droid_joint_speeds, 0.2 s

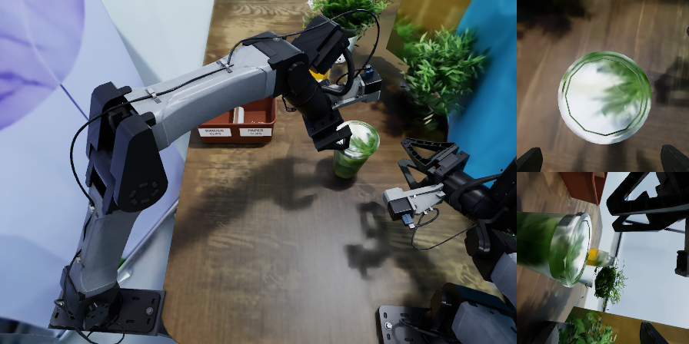R joints -15 48 12 20 -48 -111, 278 -253 175, 80 56 -18, 6 23 97, 59. L joints -47 128 121 -51 16 26, 345 -129 166, 15 -56 -81, -97 -22 -2, 91. Camera -70 -8 644, 53 6 -84, 6 -100 -3

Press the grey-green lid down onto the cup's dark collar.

[0.00, 0.00, 0.00, 0.00, 0.00, 0.00, 0.35, 0.00, 0.00, 0.00, 0.00, 0.00, 0.01, 0.00]
